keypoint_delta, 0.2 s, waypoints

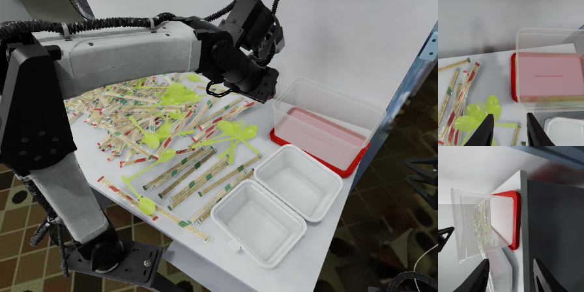R 352 512 283, -50 44 74, 37 89 -28, 49. L 62 414 457, 43 80 42, 76 -8 -64, 35. Camera 583, -8 80 59, 99 10 0

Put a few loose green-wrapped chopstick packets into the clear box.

R500500500498496501502504499 L424515475500507489491504504
